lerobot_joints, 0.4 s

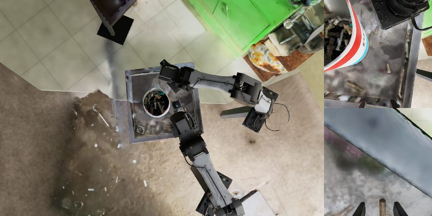R joints 12 121 88 -51 4 31, 411 -152 14, 11 -4 -99, -33 -94 0, 35. L joints -33 94 81 -51 8 7, 319 -4 167, 29 -35 -89, -68 -73 6, 28. Camera 377 57 1426, 3 -5 -100, -87 -49 0
{"right_j1.pos": 12.2, "right_j2.pos": 121.2, "right_j3.pos": 87.7, "right_j4.pos": -50.8, "right_j5.pos": 3.8, "right_j6.pos": 30.9, "right_grip.pos": 37, "left_j1.pos": -33.1, "left_j2.pos": 93.7, "left_j3.pos": 80.8, "left_j4.pos": -51.3, "left_j5.pos": 7.6, "left_j6.pos": 7.0, "left_grip.pos": 29}

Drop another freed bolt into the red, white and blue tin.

{"right_j1.pos": 12.0, "right_j2.pos": 122.9, "right_j3.pos": 84.7, "right_j4.pos": -49.3, "right_j5.pos": 2.7, "right_j6.pos": 30.8, "right_grip.pos": 23, "left_j1.pos": -37.5, "left_j2.pos": 92.5, "left_j3.pos": 68.5, "left_j4.pos": -37.4, "left_j5.pos": 4.8, "left_j6.pos": 6.9, "left_grip.pos": 30}
